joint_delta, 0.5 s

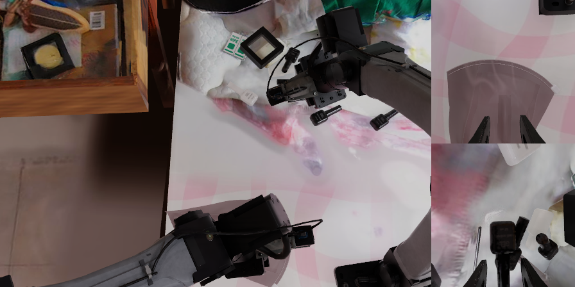R joints 8 109 67 -27 -7 -96, 404 -230 33, 33 17 -93, 90 23 36, 38. L joints -73 101 65 -32 7 18, 96 -71 69, -1 -40 -92, -100 3 0, 35. Camera 67 7 815, 29 -4 -96, -15 -99 0

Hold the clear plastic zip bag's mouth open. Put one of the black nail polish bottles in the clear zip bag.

R500502498506509513471 L499503494502496504499
